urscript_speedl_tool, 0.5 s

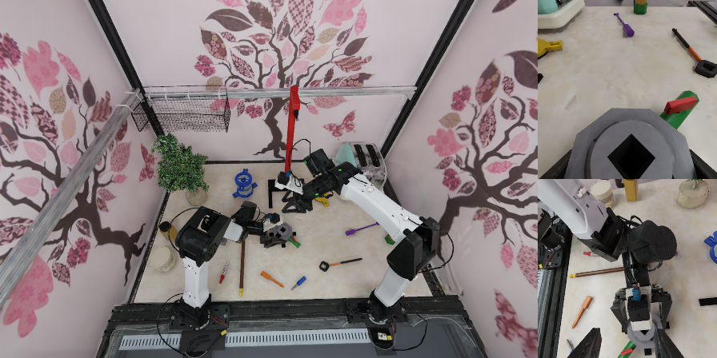R 52 634 418, -73 68 -5, 8 15 99, 42. L 46 850 422, 92 39 4, 4 1 -100, 78. Camera 894, -1 76 65, 100 1 0

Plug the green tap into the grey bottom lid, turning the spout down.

speedl(in_tool([0.000, 0.000, 0.000, 0.00, 0.00, 0.00]), a=5) # right
rq_move(131) # right
speedl(in_tool([0.000, -0.001, 0.001, 0.00, 0.00, 0.00]), a=5) # left
rq_move(147) # left
